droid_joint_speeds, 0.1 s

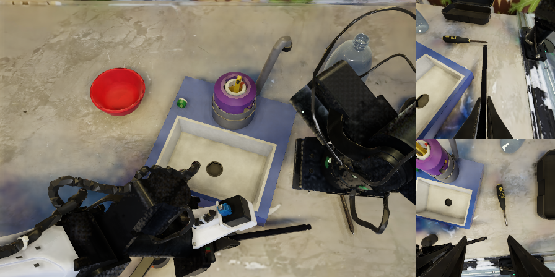R joints 37 75 69 -68 13 41, 236 -168 173, 34 -3 -94, -9 -100 0, 65. L joints -56 84 34 10 19 14, 164 -36 77, 12 -78 -61, -99 -17 2, 10. Camera 4 0 696, 48 0 -88, 0 -100 0

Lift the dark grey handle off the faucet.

[0.00, -0.01, 0.00, 0.03, -0.03, -0.02, 0.30, -0.12, 0.30, -0.04, 0.33, 0.09, 0.08, 1.00]
